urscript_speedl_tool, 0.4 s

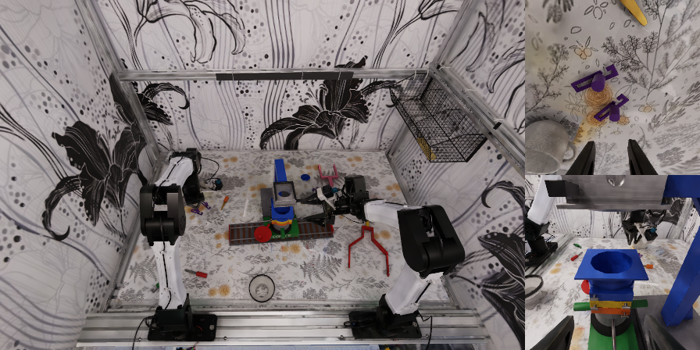R 143 739 455, -99 16 -2, -2 0 100, 66. L -275 832 545, -10 99 -4, 40 1 -92, 31. Camera 897, -1 77 64, 100 1 0

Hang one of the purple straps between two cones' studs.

speedl(in_tool([0.000, 0.000, 0.000, 0.00, 0.00, 0.00]), a=5) # right
rq_move(66) # right
speedl(in_tool([0.004, 0.002, 0.037, -0.01, 0.00, 0.00]), a=5) # left
rq_move(170) # left
